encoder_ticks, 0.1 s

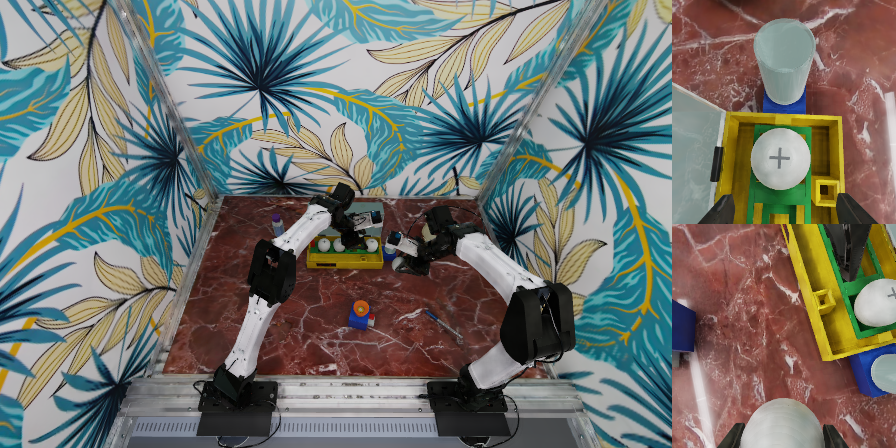R joints 12 93 73 -51 -29 -56, 333 -150 141, 15 53 -83, 96 -29 -1, 44. L joints -29 138 127 -55 32 51, 444 -49 110, 4 -63 -77, -100 -5 -1, 58. Camera -106 55 889, 62 -1 -78, 0 -100 1
2189,3105,2874,1468,1722,1411,44,1717,3616,3496,1423,2416,2629,58

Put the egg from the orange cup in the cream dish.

2135,3159,2943,1452,1695,1377,40,1717,3620,3497,1429,2417,2621,58
